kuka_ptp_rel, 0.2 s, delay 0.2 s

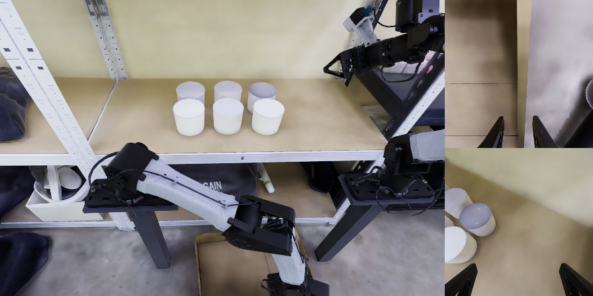R joints 2 54 40 -26 -24 -19, 290 -232 669, 68 43 -60, 53 -85 0, 93. L joints -111 200 133 -24 0 -25, -146 -81 71, 0 1 -100, -100 -8 0, 34. Camera -314 133 970, 69 -6 -72, -5 -100 3

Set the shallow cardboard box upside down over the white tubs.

R: GRIP(94.6)
L: PTP_REL {A1 0.00, A2 -0.07, A3 -0.16, A4 0.06, A5 0.00, A6 -0.01}
L: GRIP(33.8)
